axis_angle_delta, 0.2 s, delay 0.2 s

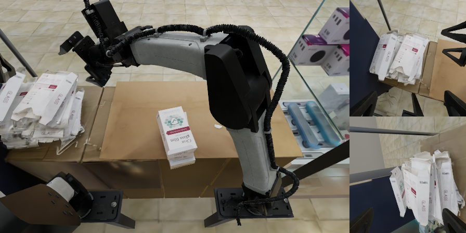R 339 267 217, 21 86 -47, -12 -45 -88, 93. L 174 346 329, 64 17 -75, 26 -97 0, 94. Camera -85 -5 555, 58 -3 -82, -2 -100 2

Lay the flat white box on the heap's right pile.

right position: -0.5 -2.0 2.7; rotation: 0.65 -0.34 -0.68 1.5; gripper: 9.4
left position: 0.0 0.0 0.0; rotation: 0.59 -0.31 -0.75 0.1; gripper: 9.4
